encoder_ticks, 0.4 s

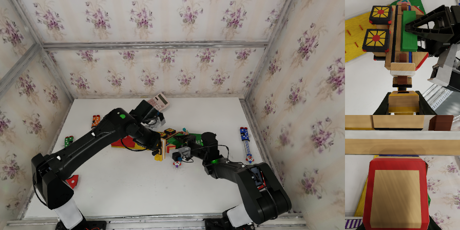R joints 19 86 29 36 -35 -77, 332 -89 134, 54 79 -29, 50 -3 87, 52. L joints -44 102 101 -66 11 -16, 273 -3 212, 15 -41 -90, -54 -80 27, 32. Camera -126 -59 878, 65 -2 -76, -2 -100 1
2259,3029,2379,2455,1645,1174,52,1550,3206,3201,1292,2176,1866,32

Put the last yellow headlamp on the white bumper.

2259,3029,2379,2455,1645,1174,11,1549,3203,3202,1275,2177,1861,0
